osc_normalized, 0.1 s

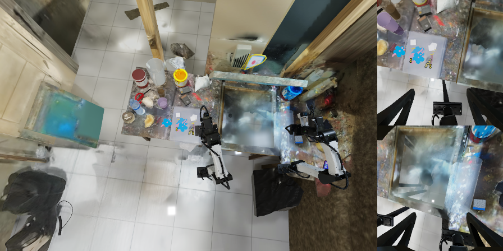R 263 -239 254, 40 18 -90, 3 -98 -18, 94. L 273 362 296, 45 2 -90, 2 -100 -1, 94. Camera -12 481 1425, 26 -1 -96, -4 -100 0

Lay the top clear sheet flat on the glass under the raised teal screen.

[0.003, 0.055, -0.023, 0.035, 0.008, -0.008, -1.00, 0.000, 0.000, 0.000, 0.000, 0.000, 0.000, -1.00]
